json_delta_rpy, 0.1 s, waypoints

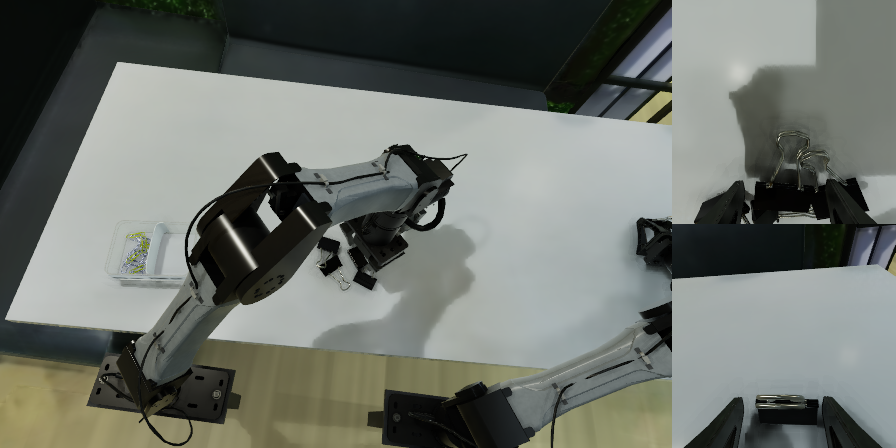R 424 -668 17, 94 8 -33, 6 -100 -7, 57. L 269 -66 20, -10 12 -99, -74 -68 -1, 59. Camera -14 7 712, 44 -2 -90, 12 -99 8

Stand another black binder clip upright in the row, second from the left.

{"right": {"position": {"x": 0.2, "y": -2.1, "z": -2.8}, "rotation": {"roll": 0.5, "pitch": 1.0, "yaw": -0.9}}, "left": {"position": {"x": -3.5, "y": 3.2, "z": 1.2}, "rotation": {"roll": -0.2, "pitch": 1.0, "yaw": 1.4}, "grip": 0.63}}
